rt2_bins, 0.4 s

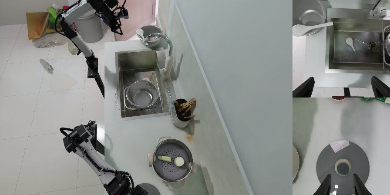R 308 -691 352, 43 -37 -82, -66 -76 0, 37. L 281 359 539, 49 0 -87, 2 -100 1, 94. Camera 324 -612 1245, 7 49 -87, 99 -14 0

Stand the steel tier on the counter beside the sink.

0 168 154 184 136 138 142 161 128 128 128 128 128 128 0
